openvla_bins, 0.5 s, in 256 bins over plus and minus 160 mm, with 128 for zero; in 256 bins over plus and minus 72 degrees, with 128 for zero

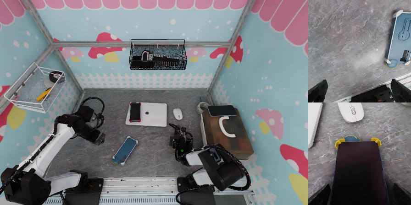R 179 246 930, 12 -20 97, 99 12 -9, 99. L -334 203 782, 7 51 86, 91 33 -26, 100. Camera 896, 1 -63 -78

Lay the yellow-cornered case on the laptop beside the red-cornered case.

128 128 128 128 128 128 254 128 128 128 128 128 128 254
